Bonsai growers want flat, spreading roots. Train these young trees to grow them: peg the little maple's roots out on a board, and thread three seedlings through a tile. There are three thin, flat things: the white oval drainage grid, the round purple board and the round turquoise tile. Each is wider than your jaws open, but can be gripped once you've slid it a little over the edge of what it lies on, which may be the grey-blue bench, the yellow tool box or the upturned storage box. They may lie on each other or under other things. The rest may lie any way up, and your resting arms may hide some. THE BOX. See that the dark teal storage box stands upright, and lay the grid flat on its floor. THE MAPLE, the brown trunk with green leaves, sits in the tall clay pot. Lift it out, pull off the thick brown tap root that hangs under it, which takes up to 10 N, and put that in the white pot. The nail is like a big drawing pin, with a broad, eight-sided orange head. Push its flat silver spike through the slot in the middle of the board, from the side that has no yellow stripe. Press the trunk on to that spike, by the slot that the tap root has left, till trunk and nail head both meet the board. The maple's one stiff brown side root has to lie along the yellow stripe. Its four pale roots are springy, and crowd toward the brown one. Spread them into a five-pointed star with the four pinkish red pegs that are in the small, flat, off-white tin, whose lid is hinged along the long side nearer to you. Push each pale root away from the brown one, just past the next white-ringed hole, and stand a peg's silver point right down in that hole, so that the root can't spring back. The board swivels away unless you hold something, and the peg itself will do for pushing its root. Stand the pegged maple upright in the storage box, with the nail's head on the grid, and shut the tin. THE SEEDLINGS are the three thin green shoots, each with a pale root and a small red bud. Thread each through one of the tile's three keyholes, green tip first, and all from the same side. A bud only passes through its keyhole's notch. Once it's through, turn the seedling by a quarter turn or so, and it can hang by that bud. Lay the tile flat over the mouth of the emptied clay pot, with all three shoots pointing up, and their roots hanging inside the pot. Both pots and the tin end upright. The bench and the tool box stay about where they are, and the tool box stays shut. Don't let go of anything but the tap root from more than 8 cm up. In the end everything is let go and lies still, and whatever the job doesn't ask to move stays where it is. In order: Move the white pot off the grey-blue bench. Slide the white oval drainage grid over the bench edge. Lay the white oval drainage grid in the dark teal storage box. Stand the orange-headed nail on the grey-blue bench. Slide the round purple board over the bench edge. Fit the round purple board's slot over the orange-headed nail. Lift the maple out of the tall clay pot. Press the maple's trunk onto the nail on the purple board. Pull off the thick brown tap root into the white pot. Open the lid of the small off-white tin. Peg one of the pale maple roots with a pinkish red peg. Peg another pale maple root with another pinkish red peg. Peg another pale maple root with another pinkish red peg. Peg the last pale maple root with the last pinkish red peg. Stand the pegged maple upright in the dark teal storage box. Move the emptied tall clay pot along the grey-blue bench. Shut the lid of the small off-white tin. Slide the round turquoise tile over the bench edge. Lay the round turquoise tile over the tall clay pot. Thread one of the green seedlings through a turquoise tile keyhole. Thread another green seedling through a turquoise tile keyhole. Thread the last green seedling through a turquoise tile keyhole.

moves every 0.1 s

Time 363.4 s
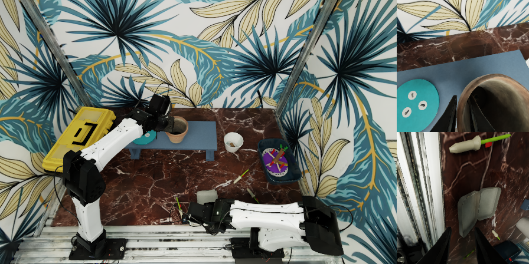C551 R517706310498594534493466594040 L469669400518576562597495477017

hold
hold
L500500500500500500515
L500500500500500500515
L500501500500500500514
L499506497
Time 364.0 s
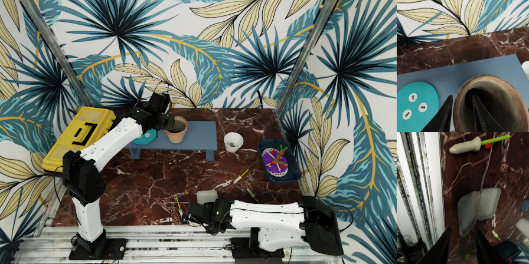C551 R517706310498594534492466594040 L470667401519574564597494477032

L497510495497500502500
L497510495497500502500
L497497495497500502500
L497484495497500502500
L497472496498500502500
L497466498
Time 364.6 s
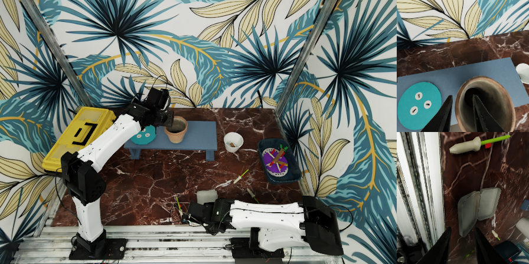C551 R517706310498594534492466594040 L470658401520573565597493477032

L490482499497505503488
L482499501495509504488
L475513504495513506493
L474512506497516505500
L475512508499521504500
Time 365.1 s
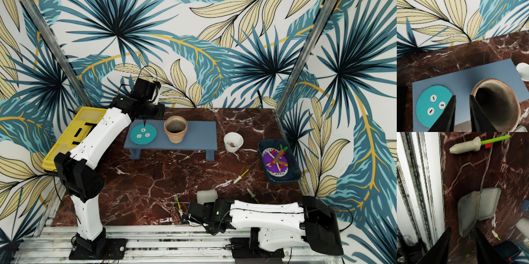C551 R517706310498594534492466594040 L460655405524574563595494470021

L475509509501525502500
L473507512504528501500
L473508513506529500500
L488507508506524500500
L491513508505525500500
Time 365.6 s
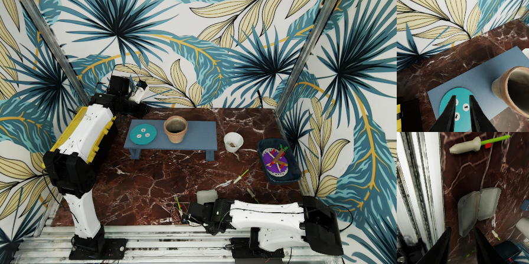C551 R517706310498594534492466594040 L445658411538573558586496449021

L489520510505526500500
L493521509503523500500
L484527512503522500500
L484527512503523500500
L490520509504521499500
